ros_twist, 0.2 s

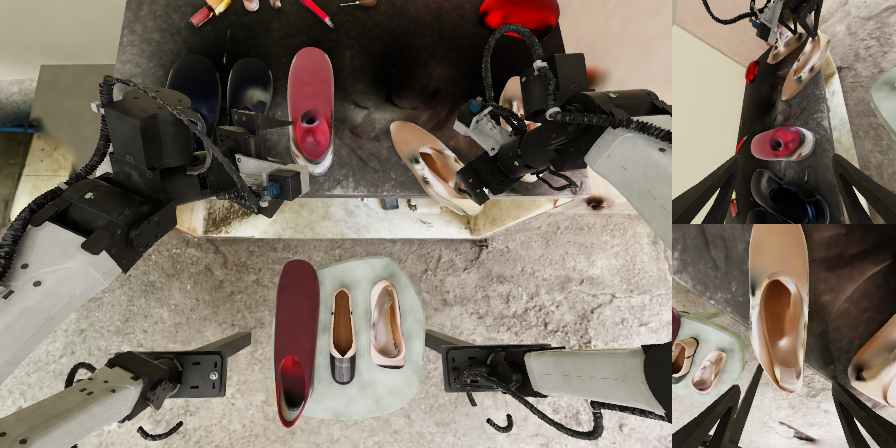R 352 -270 109, 15 11 -98, 59 -81 0, 93. L 340 68 212, 44 -72 -54, -77 1 -64, 93. Camera 135 2 638, 23 -1 -97, -2 -100 1

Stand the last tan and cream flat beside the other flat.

right_twist: {linear: {x: 0.000, y: 0.000, z: 0.000}, angular: {x: 0.00, y: 0.01, z: -0.02}}
right_gripper: {position: 0.093}
left_twist: {linear: {x: -0.034, y: 0.183, z: 0.104}, angular: {x: -0.04, y: 0.62, z: 0.58}}
left_gripper: {position: 0.094}
